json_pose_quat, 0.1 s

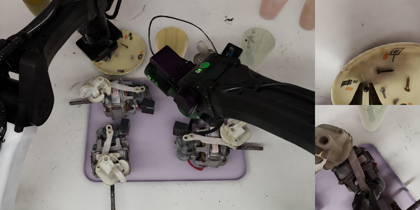R 318 -124 112, 46 -33 -82, -57 -83 1, 6. L 494 134 17, 7 -4 -100, 68 -73 8, 8. Camera -2 1 728, 44 -1 -90, -1 -100 0
{"right": {"position": [0.318, -0.124, 0.112], "rotation": [0.092, 0.913, -0.281, 0.282], "gripper": 0.006}, "left": {"position": [0.494, 0.134, 0.017], "rotation": [0.033, 0.929, 0.367, 0.026], "gripper": 0.008}}

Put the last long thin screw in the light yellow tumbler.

{"right": {"position": [0.319, -0.123, 0.115], "rotation": [0.092, 0.913, -0.279, 0.281], "gripper": 0.001}, "left": {"position": [0.491, 0.134, 0.026], "rotation": [0.034, 0.929, 0.367, 0.026], "gripper": 0.003}}
